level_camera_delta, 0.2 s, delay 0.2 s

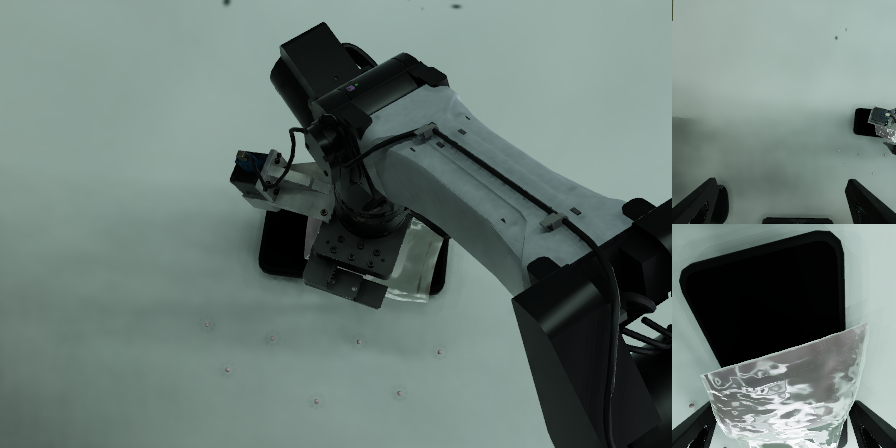R 28 760 249, 0 100 -2, 34 2 94, 95. L -274 482 233, 2 89 45, 100 0 -3, 95. Camera 790, 0 94 33, 100 0 0

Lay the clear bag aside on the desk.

R499500503501501500495
